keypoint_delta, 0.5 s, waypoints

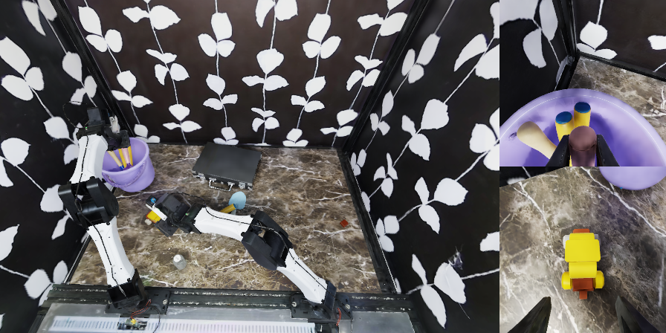R -311 792 392, -63 71 33, 46 0 89, 63. L -535 671 687, -19 76 62, 96 0 29, 25. Camera 875, 1 77 64, 100 -2 0

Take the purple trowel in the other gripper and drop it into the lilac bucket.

R500500500498500496502500504 L494516506475504487523503501
